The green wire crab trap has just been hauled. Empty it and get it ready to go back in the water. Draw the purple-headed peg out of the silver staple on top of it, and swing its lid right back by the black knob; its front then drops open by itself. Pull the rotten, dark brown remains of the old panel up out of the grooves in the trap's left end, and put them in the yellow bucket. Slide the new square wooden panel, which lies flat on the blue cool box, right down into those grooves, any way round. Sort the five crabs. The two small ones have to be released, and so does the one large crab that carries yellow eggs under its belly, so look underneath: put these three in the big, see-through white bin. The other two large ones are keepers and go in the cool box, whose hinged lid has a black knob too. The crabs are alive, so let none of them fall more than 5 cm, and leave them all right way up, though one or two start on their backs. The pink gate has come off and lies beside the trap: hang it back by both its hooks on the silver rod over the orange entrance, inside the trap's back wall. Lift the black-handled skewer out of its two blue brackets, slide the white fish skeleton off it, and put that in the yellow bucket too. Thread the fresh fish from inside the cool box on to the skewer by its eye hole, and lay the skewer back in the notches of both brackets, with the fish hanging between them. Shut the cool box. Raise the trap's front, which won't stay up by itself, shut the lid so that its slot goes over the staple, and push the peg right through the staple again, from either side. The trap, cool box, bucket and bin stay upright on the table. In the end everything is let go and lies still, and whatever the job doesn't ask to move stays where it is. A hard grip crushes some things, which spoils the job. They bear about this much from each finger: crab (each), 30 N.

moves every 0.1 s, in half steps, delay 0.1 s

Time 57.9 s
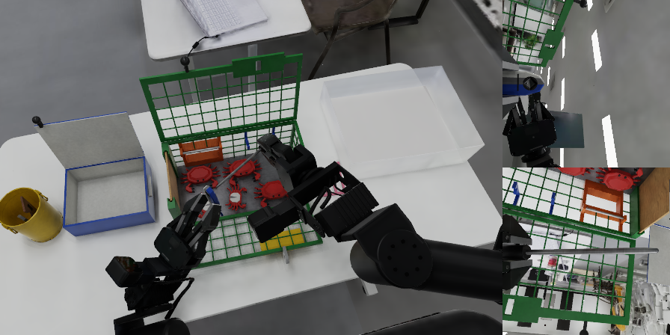C562 R504655346449535578474407526015e609639271 L480660318555450567569482430026e454660204

hold
R495498497
R489496493
R486498488
R486500488
R485502484
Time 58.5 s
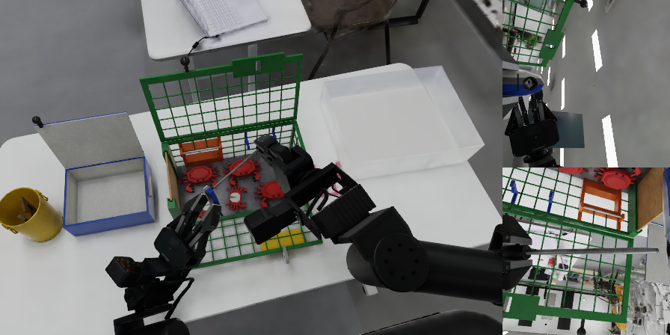C562 R503655345449535579474407525015e608640271 L480660318555450567569482430026e454660204

R482502481
R475502475
R472502472
R463502464
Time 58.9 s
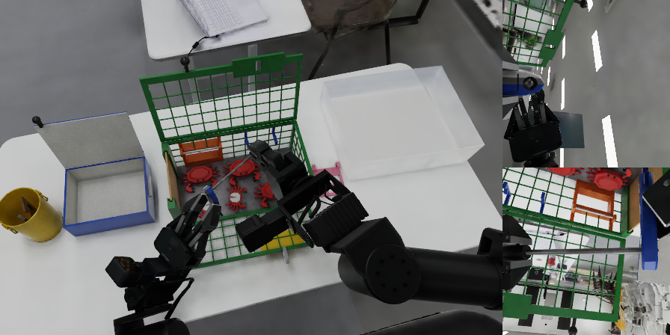C562 R499655341449535579474407525015e605642271 L480660318555450567569482430026e454660204

R459502459
R453504456
R453504456
R460504461
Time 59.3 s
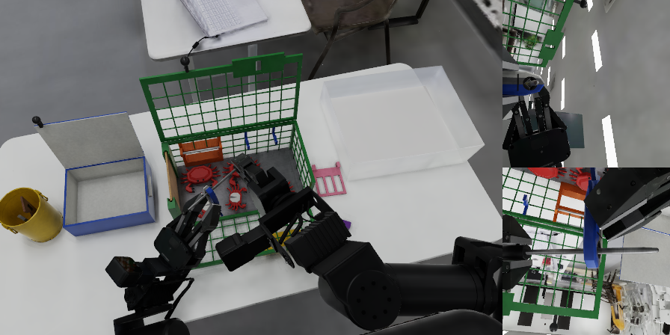C562 R491655334449535579475407525015e598645270 L480660318555450567569482430026e454660204

R466504469
R483502484
R494502492
hold
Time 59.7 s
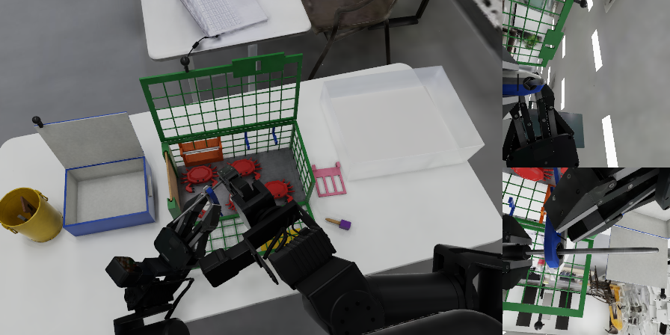C562 R486655329449535578474407525015e592647269 L480660318555450567569482430026e454660204

hold
L500502500500500500528
L500502500500500500528
L500500502500500500523
L500498502502500500507
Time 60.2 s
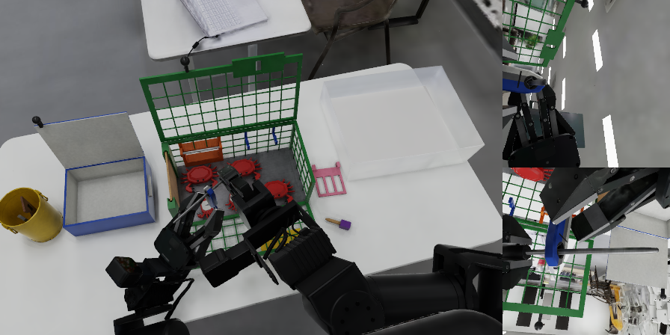C562 R486655329449535578474407525015e592647269 L480661318555450567569482430049e454660204

hold
hold
hold
L487504486
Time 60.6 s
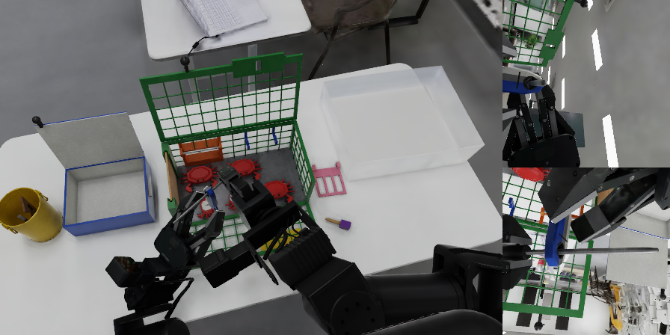C562 R486655329449535578474407525015e592647269 L480661318555450566569483430052e453660204

L475510475
R510506511500506500490 L450522467484494508524
R521512522500510500490 L436528466469488517524e414472415
R549528545498522500490 L441524481451480531516e385448399
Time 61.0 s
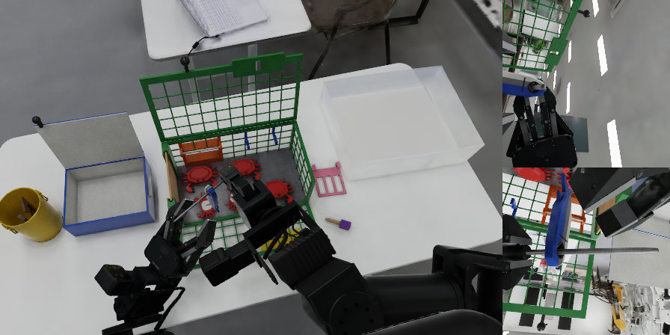C562 R487656330451535580475407526015e592648269 L473663314554457572572480434066e447658198

R571538565500534500490 L462520503437478538500
R583546574500540500490 L468504506434478541500
R585548574498540500490 L467502508434476541500
R586548577500540500490 L469496511434478541500
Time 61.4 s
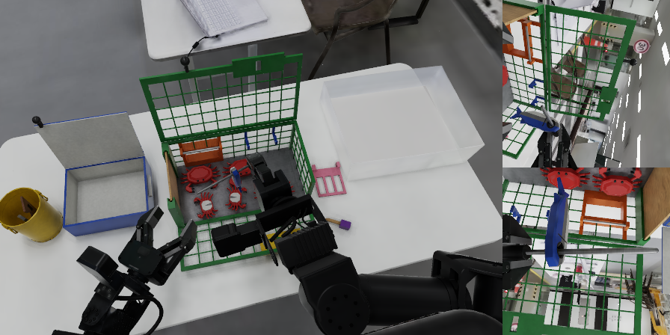C562 R499662340468535588481407531015e591649266 L464669316545503589587475457076e427647183

R586548579500540500490e470516480 L469494515439480537500
R553530546498524500490e480512483 L478480515467488527500
R538534546500518502490 L476476521467488527500
R540546563500520500490 L467502519444478534500
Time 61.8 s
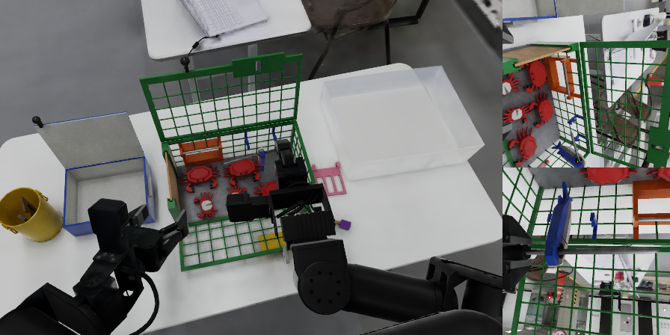C562 R515672355491536593490407535015e585652263 L457672316522554581597485483076e416640195

R538556573498518500490 L474478531462484530500
R520550571500510500490 L486474532477490519500
R509536554 L495486519490496506500
R505526538 L501492513
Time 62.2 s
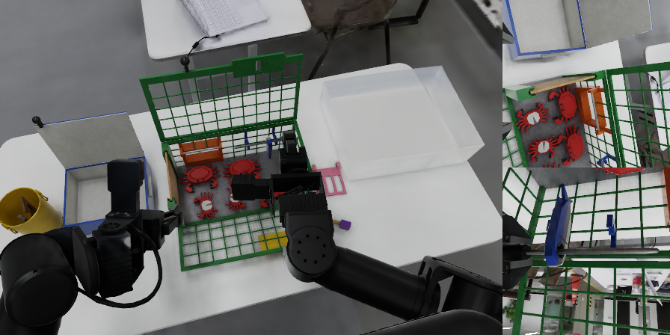C562 R520683368499536593493407536015e579652264 L452672319503576565600500496076e420643216

R503510521 Le485488501
R503500511e503494511 Le485488501
R501496506e506494510
R501494504
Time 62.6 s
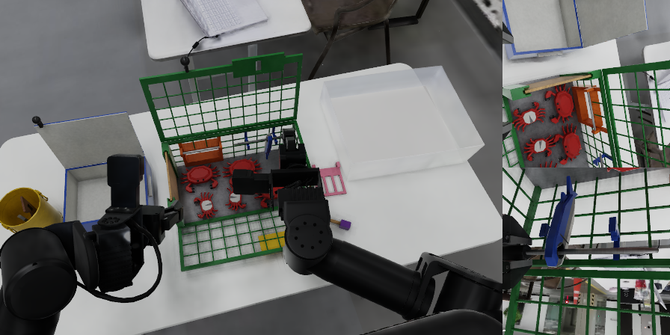C562 R520686371500536593494407536015e577651265 L452671320503576565600500496076e419642217

R501496502
R501498502
hold
hold
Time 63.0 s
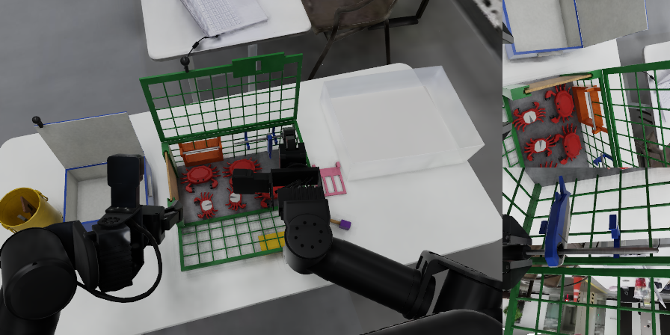C562 R520685371500536593493407536015e577651266 L452671320503576565600500496076e419642217

hold
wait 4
R501508506
R499516512
R498522510
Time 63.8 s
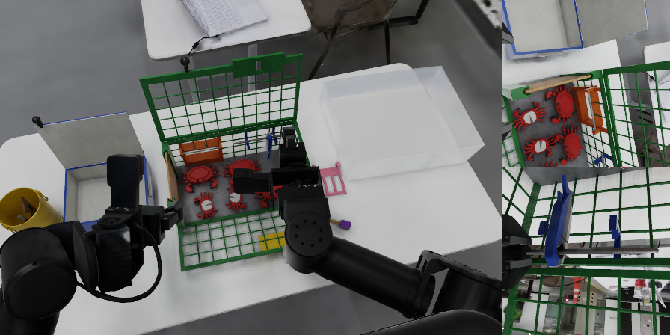C562 R520686372500536593493407536015e576651266 L452671320503576565600500496076e418642217

R497524505
R500522502
R500518498e501494511
R500510498498500500514e503494511
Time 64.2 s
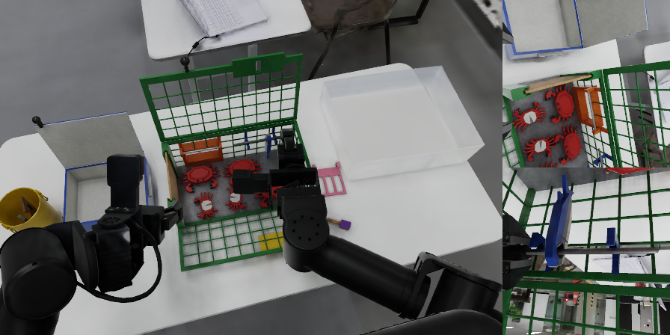C562 R520690373500535594494407535015e574651266 L452671320503576565600500496076e418642217

R498502500499500498513
R498502500500500500511
hold
hold
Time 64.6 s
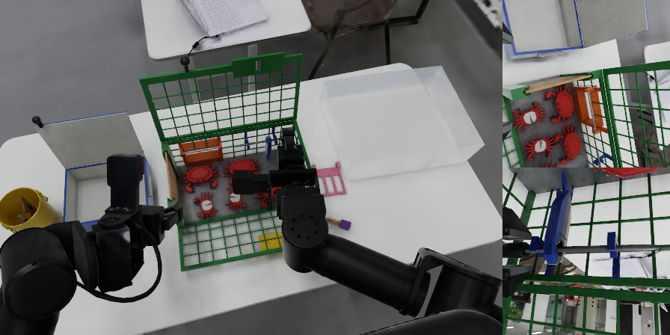C562 R520691374500535594493407535026e575650267 L452671320503576565600500496076e418642217

hold
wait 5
R502496484 L513504507494496501468
R501490469 L523508514490492500468
R498478440 L554516532483484496477
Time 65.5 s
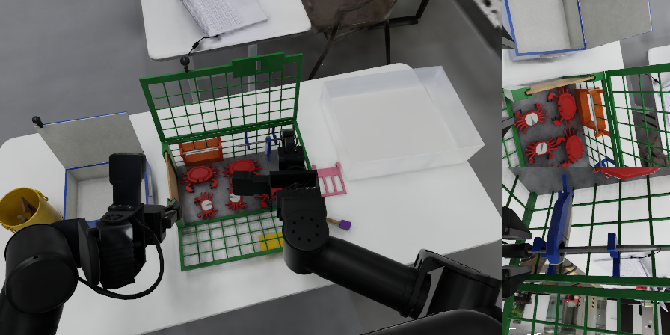C562 R520690372501536593494407536027e576651266 L453672321501578562600500498058e421642221

R497470419500494500500 L568526543474478496494e558504591
R496462398500486500500e570508474 L585540550471478493500e563496596
R503456386502482500500 L574550549470476497500
R504456382501480502500 L561572536474480496500
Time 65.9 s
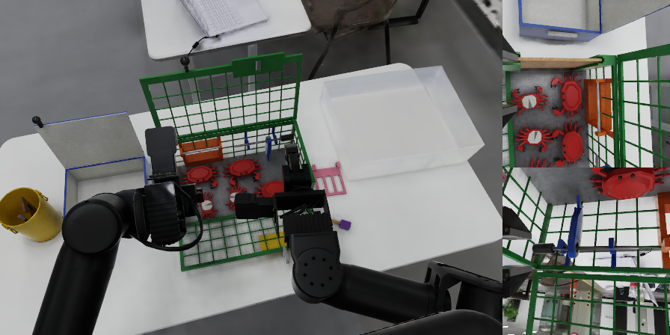C562 R521682355496535594492407535027e587652261 L465679328494589546599499516044e432644236

R508458383501478502500 L542588523478482497500
R539476407503464503500e634474442 L518598511484486498500e516490527
R570498427503452503500e683434436 L512596509488492497500e503486521
R608516465504454501500 L492570506493496504500
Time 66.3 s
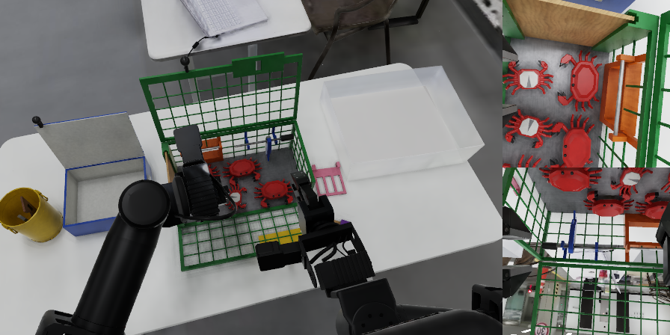C562 R524675334473532591487405530027e609647254 L473697333493594532596498528044e441643244

R609522492506452501500 L497542505
R589514507506466499500 L505518505
R564510509505480497500 L502506500
R526506502502490499500
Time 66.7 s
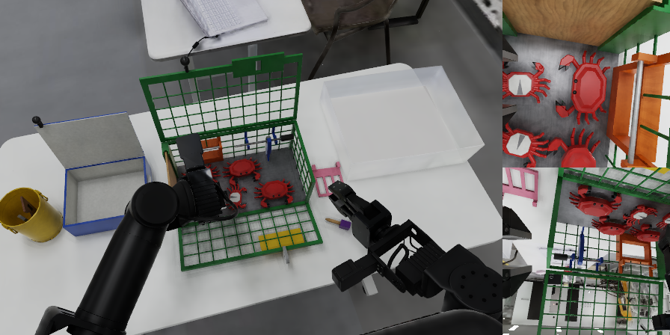C562 R542679332447529580481404522027e637626250 L472706334491595530596500529044e441642246

R513502505 Le493492504
Le493492504
hold
hold
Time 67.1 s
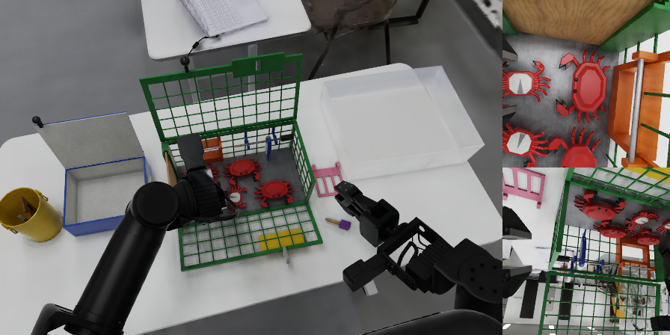C562 R544680332446529579480404521027e639622250 L472706334491595530596500529044e441641247

hold
hold
hold
hold
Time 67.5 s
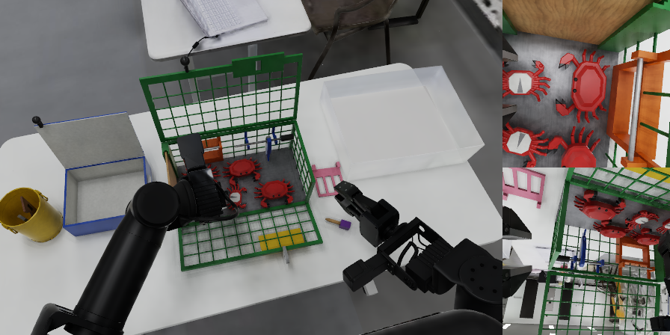C562 R544680332445529579480404521027e639622250 L472706334491595530596500529044e441641247

hold
hold
R498498500510498494533 L499508504
R496494501519496488533 L498518508500498500500
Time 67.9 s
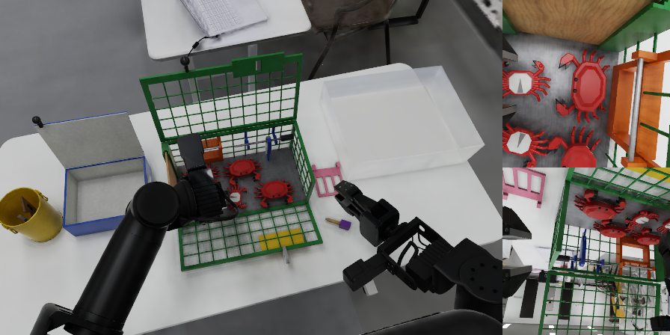C562 R544679332445528579479404519032e639623250 L472706334491595530596500529044e441641247

R494496499538492479522 L496530509
R490492500555488468506 L500534510
R486496497561488463500 L498530508
R484494500563486462500 L501524506
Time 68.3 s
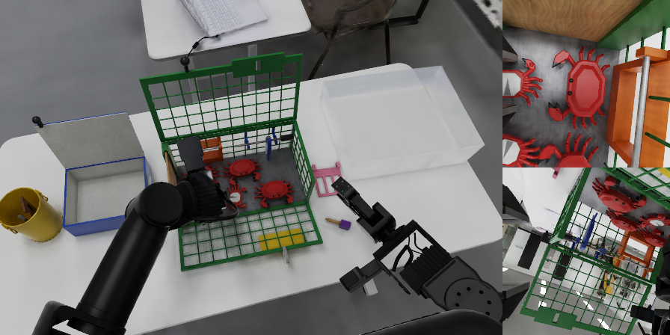C562 R542675333443510581461409484059e636627250 L471711336491595530595500530044e442641248

R477494503565486460500 L501514504498500500494
R474492506565488460500 L502504500498500500494e494490509
R468492506565486462500 L502500500500500500488e488490505
R465488510567486461500 L496502501501500502488
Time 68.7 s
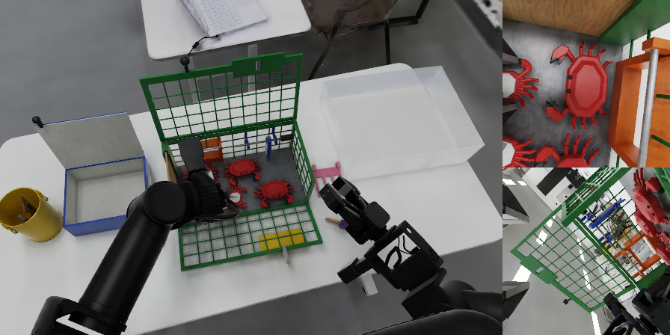C562 R536672333433488574443444440059e629634252 L472714337491595529595499530039e442640250

R459486515567488461500 L498500500500500500488
R453484515567486463500 L500500498500500500494
R453482517569486461500e456520528 L500502500500500500494
R456478520569488461500e459514531 L500502500500500500494
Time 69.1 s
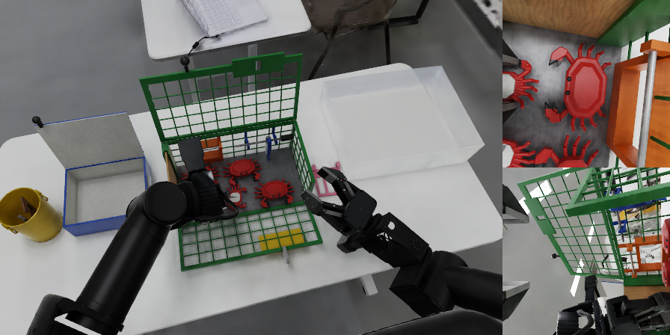C562 R526669333420476555444499417059e621639258 L471714337491595530595500530037e441639250

R457478522567490463500 L500500500500500500504
R456476520569488463500
R454472520568486465500 Le491492504
R475472535565490462500 Le490490506
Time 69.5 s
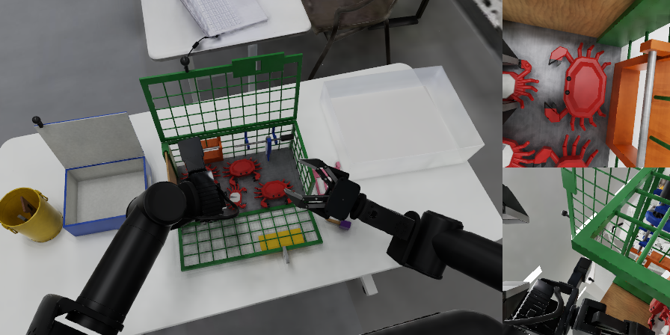C562 R516666334408479533461555426059e615638267 L471714337491595530595499530037e441639250

R473478518540494481500
R472494503554486464500e434264700
R477498509574484450500e385228692
R497496520576486449500e390248654
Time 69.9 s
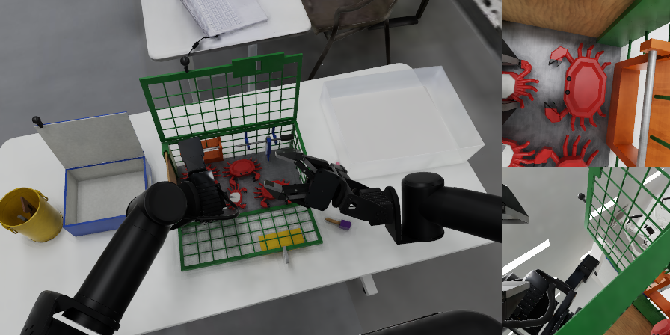C562 R504661334405479524468571437059e609623285 L471714337491595530595500530037e440638250

R527494533578488449500e403270618
R554492546564494458500e434318576
R555488542545496470500e461376540
R531492524518498484500e489446512
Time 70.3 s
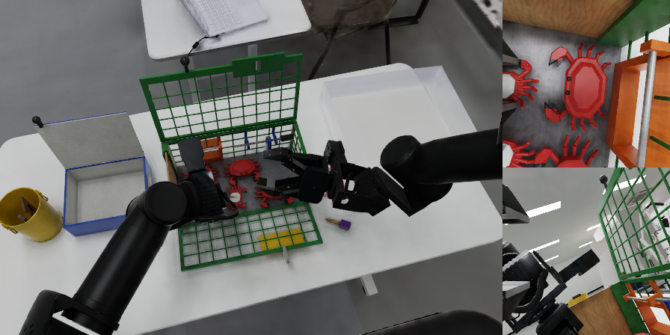C562 R503661336401492515487592462059e597599302 L471714337491595530595500530037e440638250

R504504499
R499506496
R501504496
R501504496
R500504498
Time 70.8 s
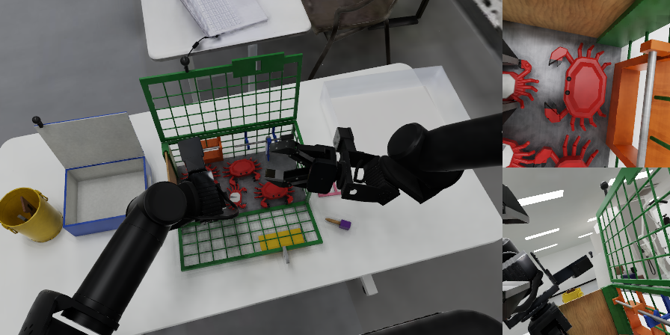C562 R505660338401495514490594466059e595593303 L471714337491595530595500530037e440638251

hold
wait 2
L500500500500500500514
L500500500500500500505
hold
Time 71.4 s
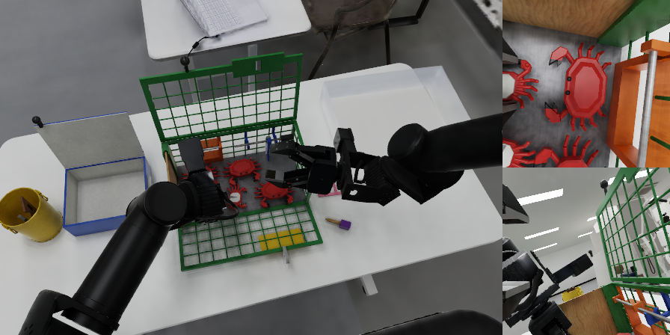C562 R505660338401496514491594466059e595593303 L471714337491595530595500530042e440638251

hold
hold
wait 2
L500500500502500500500
L502498500506500501500
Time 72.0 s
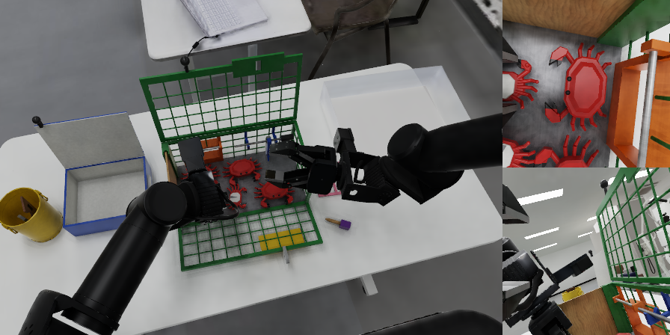C562 R505660338401496514491594466059e595593303 L471714337491595530595500530042e440638250

L502498500509502504500
L504498501509502504500
L506500501512500503500
L506498501512500503500
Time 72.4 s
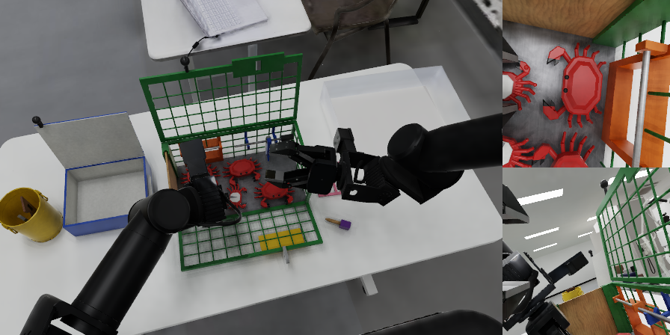C562 R505660338401496514491594466059e595593303 L471713338489592536596500530042e439639248

L505500497507502504500
L504500499507502504500
hold
L501502496
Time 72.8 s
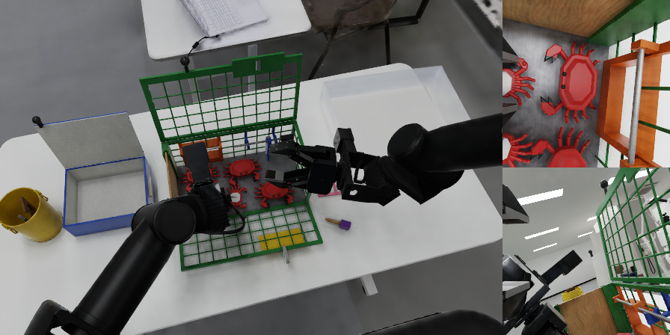C562 R505660338401496514491594466059e595593303 L472712338487590542596500529042e438641246

hold
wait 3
L500500500500500500494
L500500500500500500494
L500500500500500500488
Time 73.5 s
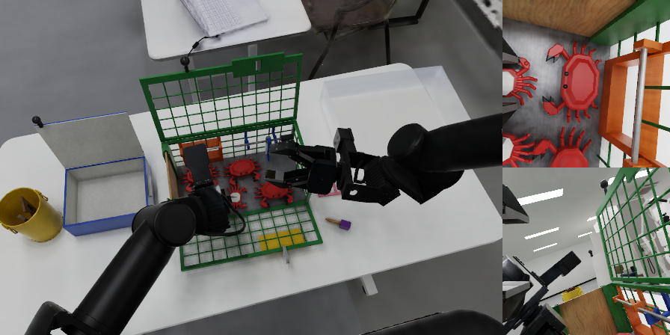C562 R505660338401496514491594466059e595593303 L472712338487590542596500529039e438641245

L500500500500500500488
L500500500500500500488
L500500500500500500488
L500500500500500500494
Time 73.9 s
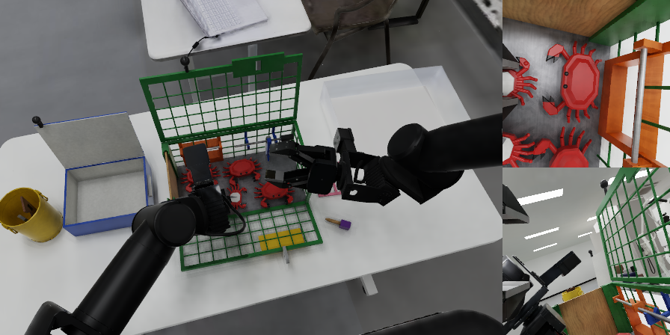C562 R505660338401496514491594466059e595593303 L472712338487590542596500529029e438641245

L500500500500500500494
L500500500500500500494
L500500500500500500504
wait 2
L500482502
L499464504
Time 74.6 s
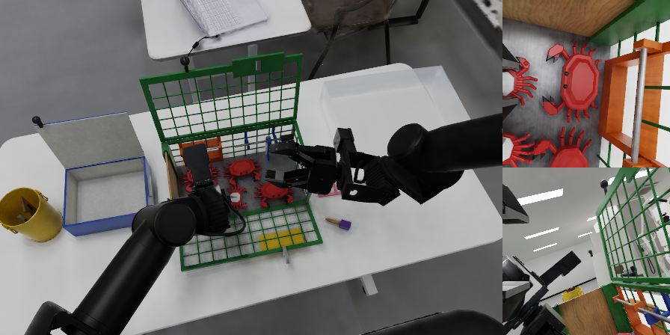C562 R505660338401496514491594466059e595593303 L472712338487590542596500529029e438641245

L498452508
L498450510
L498470508
L501486506
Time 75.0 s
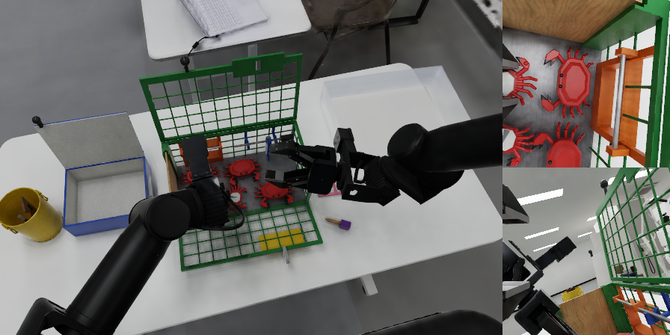C562 R505660338401496514491594466059e595593303 L472705338487590542596501529029e436640246

hold
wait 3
R500502498489502501500 L504486501508506494500
R500504498478502505500 L509476498513512489500
R501506494476502504500 L513456491528524480500
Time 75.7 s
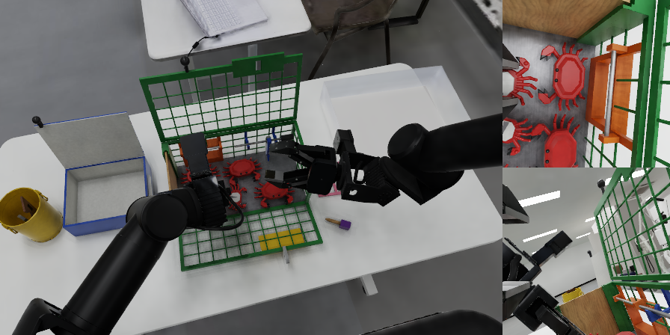C562 R505660338401495515490592461059e595593303 L473702339491589546597496526029e433639244

R499506496476502504500e476502504 L524436487542536471500
R499502498487502503500e473494508 L519426480547540466500
R499504498 L524424477548542464500
L522424477549542467500
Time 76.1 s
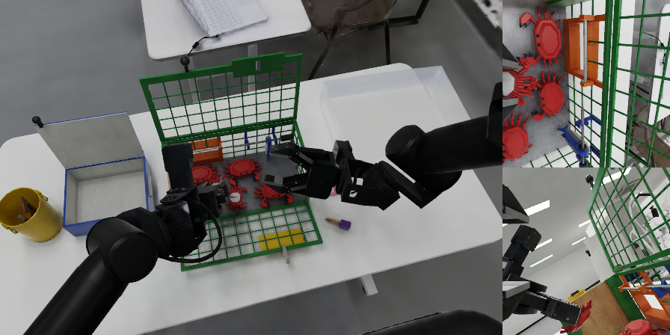C562 R505662337402495517487586450059e592594304 L480687338526568569595470493029e420638231

L525424475550544465500
Re481492503 L525426475548544464500
Re478492505 L522428479547542466500
L532440496543536467500e529530499
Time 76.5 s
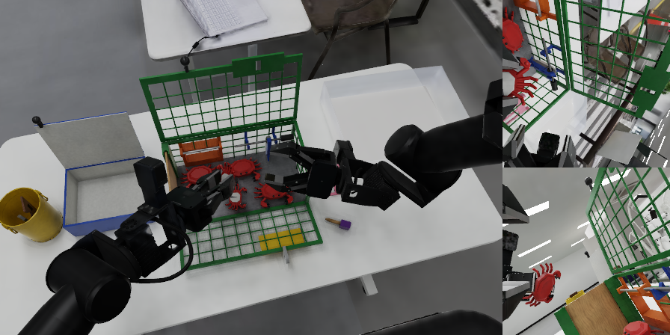C562 R505661337402495517487586450059e591593304 L487668333565527572575458449029e413636220

L544452513538534470500e553544527
L544468521526522478500
L531484526515510487500
Re483496502 L517492514508506494500
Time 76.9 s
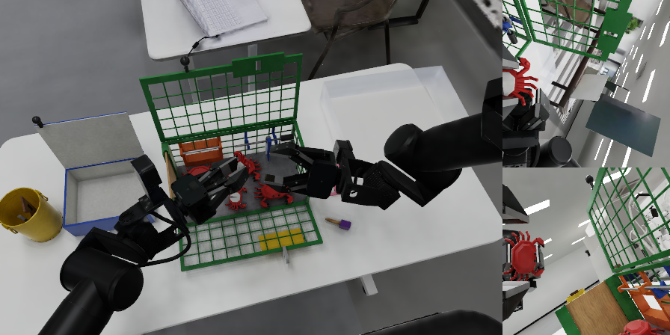C562 R505661337402495517487586450059e590593304 L494659335581497559554461425029e420641223

Re485496502 L507500506
hold
hold
L504500499
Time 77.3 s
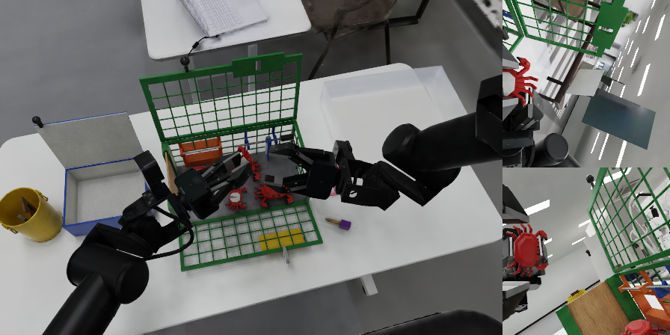C562 R505661337402495517487586450059e588592305 L496658336582494558552462423029e422642225

L504500499
hold
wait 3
R491498502498498501500
R480496505
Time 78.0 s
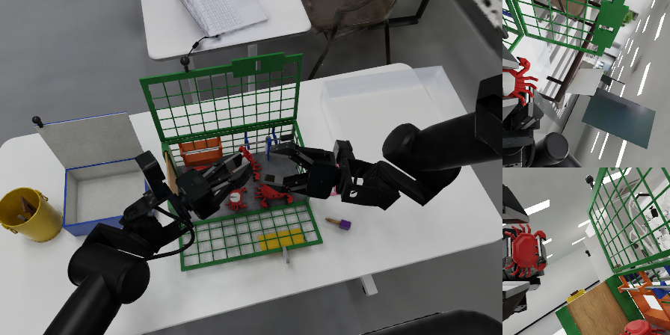C562 R505661337402495517487586450059e588592305 L496658336582494557551462423029e422643225

R468498504
R460498503
R465500502
R472500503
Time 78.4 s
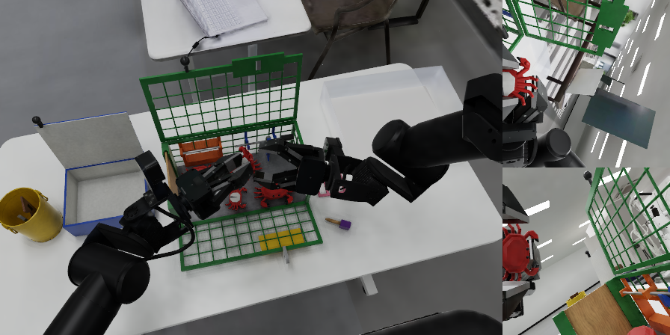C562 R499660339402495517487585449059e584593305 L496658336582494557551462423029e422643225

R485502501500500500494
R494500499500500500494
R499502498500500500488
R499502498500500500488
